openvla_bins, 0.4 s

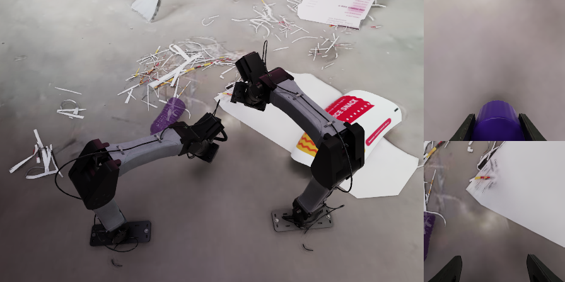R 118 -145 879, -9 -1 100, 96 26 9, 69. L -17 36 912, 21 16 97, 87 42 -26, 45. Camera 898, -2 -49 -87

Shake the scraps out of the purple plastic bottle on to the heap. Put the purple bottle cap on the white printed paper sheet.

170 132 117 132 143 118 193 172 134 136 132 140 147 93
